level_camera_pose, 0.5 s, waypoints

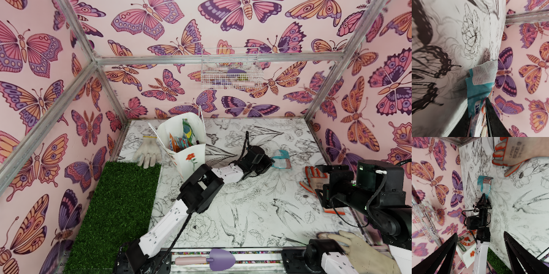R 361 524 253, -6 70 72, 5 72 -69, 78. L 323 766 459, 83 43 35, 39 -90 18, 18. Camera 798, -1 77 64, 100 1 0
R590631313494570572505572431078 L581691365583543535539410518018

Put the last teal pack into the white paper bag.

R590631313494570571505572430079 L563649357575548546548413513013
